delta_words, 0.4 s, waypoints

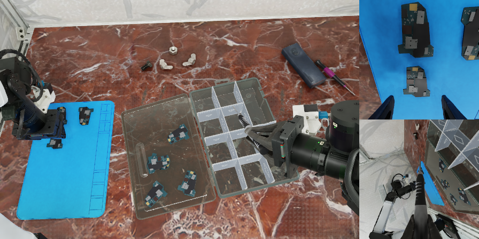R 110 526 233, -75 43 50, 22 88 -42, 13. L -380 689 317, -1 100 4, 100 1 3, 59. Camera 726, -5 89 46, 100 6 0

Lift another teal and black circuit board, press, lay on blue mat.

R right 1 down 2 tipnear 1 close 13 L right 3 up 6 near 1 tipaway 1 cw 1 open 1
